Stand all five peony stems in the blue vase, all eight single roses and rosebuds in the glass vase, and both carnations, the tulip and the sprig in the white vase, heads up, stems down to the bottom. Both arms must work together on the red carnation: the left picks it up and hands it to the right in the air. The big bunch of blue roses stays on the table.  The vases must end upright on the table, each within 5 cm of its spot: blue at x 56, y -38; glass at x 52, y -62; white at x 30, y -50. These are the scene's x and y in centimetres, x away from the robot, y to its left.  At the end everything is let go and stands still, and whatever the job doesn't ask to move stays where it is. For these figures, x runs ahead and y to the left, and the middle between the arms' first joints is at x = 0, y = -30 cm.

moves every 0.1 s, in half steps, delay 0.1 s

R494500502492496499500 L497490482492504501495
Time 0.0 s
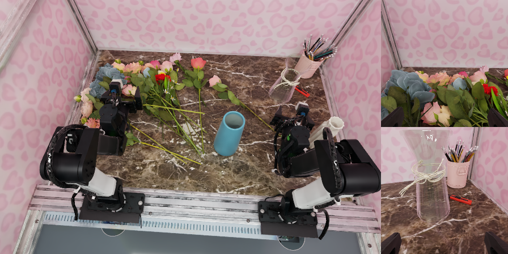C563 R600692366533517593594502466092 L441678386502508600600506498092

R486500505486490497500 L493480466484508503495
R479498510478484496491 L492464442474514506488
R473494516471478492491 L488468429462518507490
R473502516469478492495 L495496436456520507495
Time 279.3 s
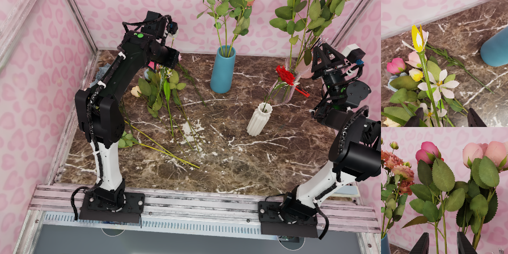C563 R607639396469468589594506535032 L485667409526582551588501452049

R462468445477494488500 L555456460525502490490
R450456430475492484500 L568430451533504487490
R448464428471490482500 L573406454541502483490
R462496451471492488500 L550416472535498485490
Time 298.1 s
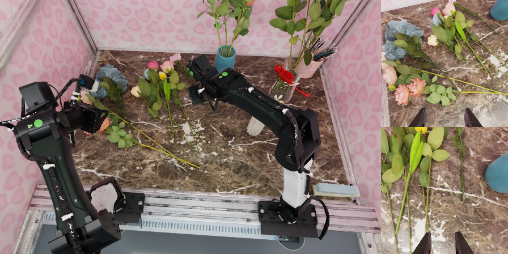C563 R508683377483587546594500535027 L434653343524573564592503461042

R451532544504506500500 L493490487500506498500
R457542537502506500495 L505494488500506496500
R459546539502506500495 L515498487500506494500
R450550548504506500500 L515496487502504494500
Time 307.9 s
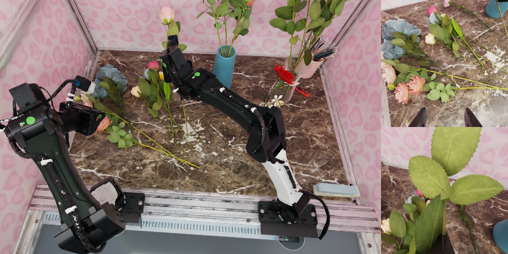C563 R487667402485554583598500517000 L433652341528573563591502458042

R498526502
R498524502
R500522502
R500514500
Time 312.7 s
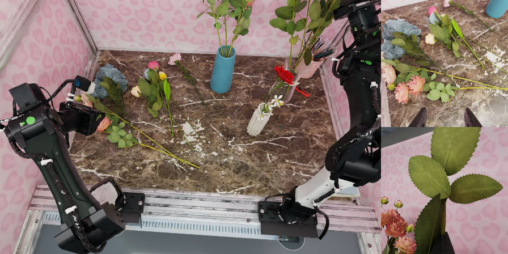C563 R600585403469455584593502536000 L433652341527573563591502458042

R506562524490494503500
R503568512494496502500
R503586512492496503500
R503588510492498503500
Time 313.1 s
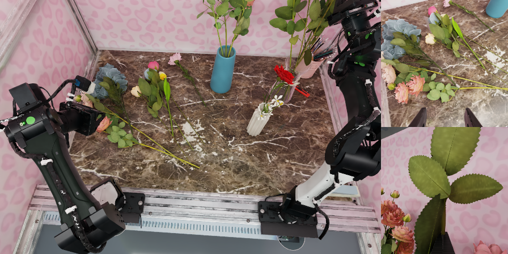C563 R601597407468459585593505537000 L433652341527573563591502458042

R501586508494498500500
R501588508
R501592508496498498500
R501600512494498498500
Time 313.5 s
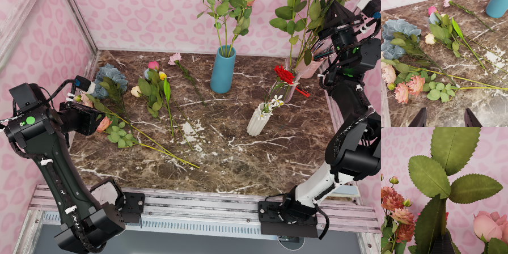C563 R601608407468460586592506537000 L433652341527573563591502458042

R501580512494498498500
R503580510
R501582508496498498500
R500574506
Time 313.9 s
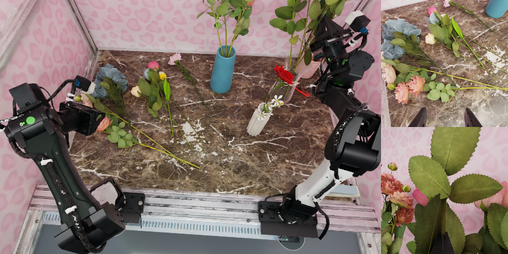C563 R601620408467462587592507538000 L433652341527573563591502458042

R501584510494498498500
R503580508494500496500
R500578506
R503572508494500496500
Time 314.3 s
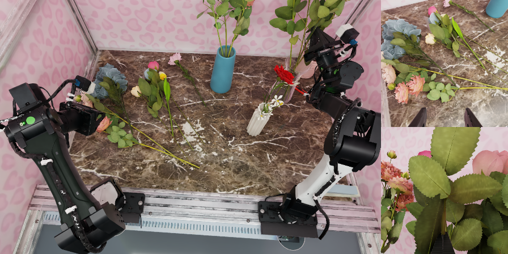C563 R601632408467464587592508538000 L433652341527573563591502458042

R503562508
R502554506
R502548506
R502544506
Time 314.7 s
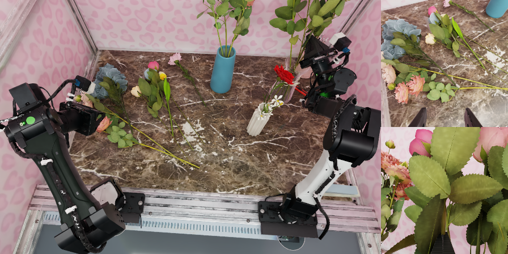C563 R601639409467465588592508538000 L433652341527573563591502458042

R502536506
R502536506
R502538506494500498500
R502544506492500499500
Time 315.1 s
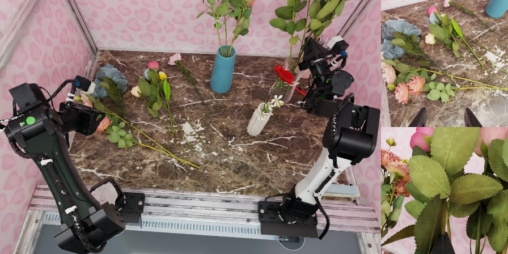C563 R601641408467464587592507538000 L433652341527573563591502458042

R503546508490500499500
R503540508492500499500
R503534508492500501500
R503530508494500500500
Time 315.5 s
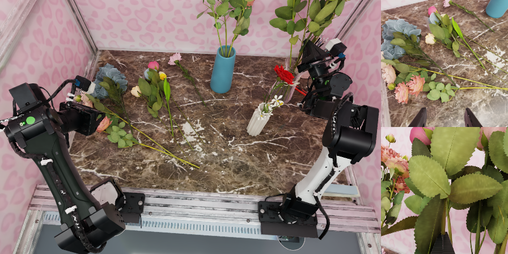C563 R600644408467465588592507538000 L433652341527573563591502458042

R503528508494498500500
R505528508492500501500
R503528508492500501500
R505522508492500501500
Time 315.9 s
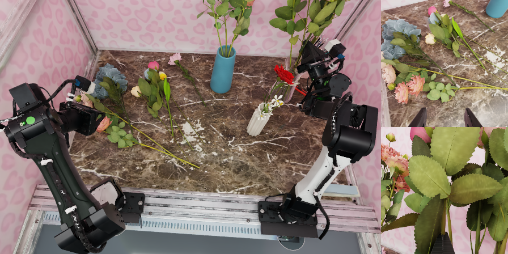C563 R600645408467465588592507538000 L433652341527573563591502458042

R502518506494500500500
R502514506
R500508504
hold
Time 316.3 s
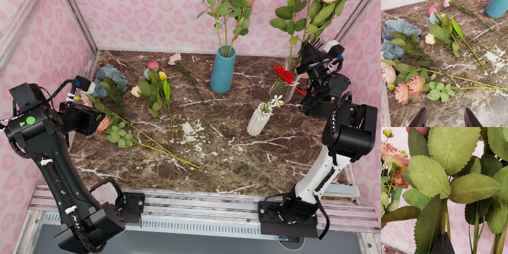C563 R601647409467467588592508538000 L433652341527573563591502458042

hold
hold
hold
hold
R500498498500500500532
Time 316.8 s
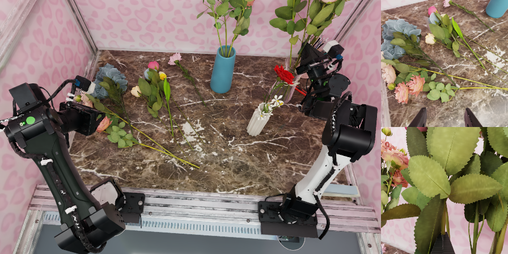C563 R601647409467468589592508538000 L433652341527573563591502458042

R500498498500500500532
R500498498500500500521
hold
hold
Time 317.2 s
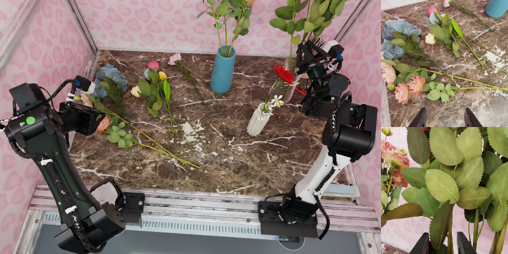C563 R601647409467468589592508538032 L433652341527573563591502458042

hold
R505494486
R512490473498500498500
R520480448496500496500
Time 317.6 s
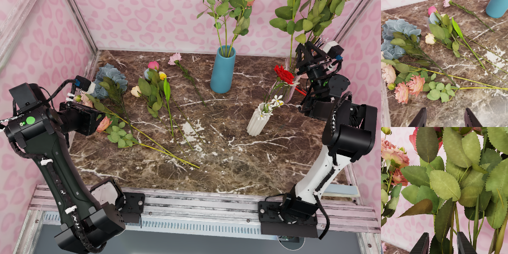C563 R602650409467470590592510537032 L433652341527573563591502458042

R524460428
R522444420502498494500
R516446427502496494500
R510462443500494496500
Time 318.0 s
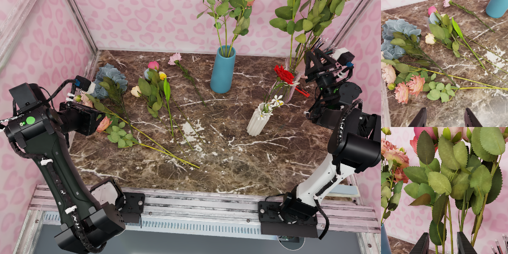C563 R607647399468473591593508535032 L433652341527573563591502458042

R504474454498494500500
R503482464496494502500
R502482468496494502500
R502476470
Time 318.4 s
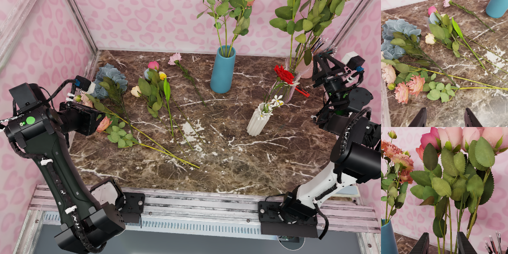C563 R609645392467475591593508536032 L433652341527573563591502458042

R500474472
R498478478
R498478480
R498478480500498502500
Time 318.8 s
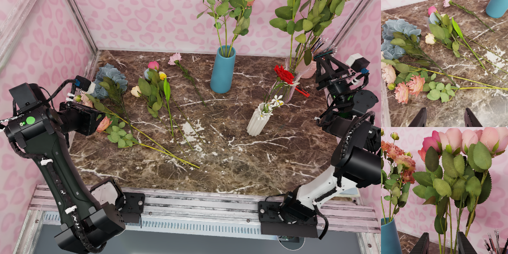C563 R610644389466476591593508537032 L433652341527573563591502458042

R500476476
R498476480
R497478484
R497482490
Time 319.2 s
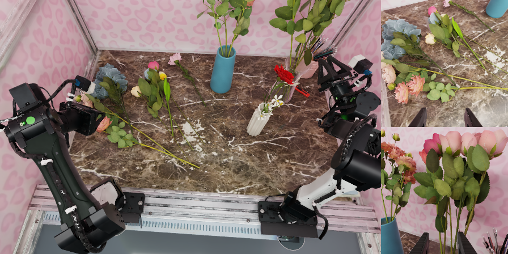C563 R611644387466476591593508536032 L433652341527573563591502458042

R497482492
R497482492
R495482492
R497482492
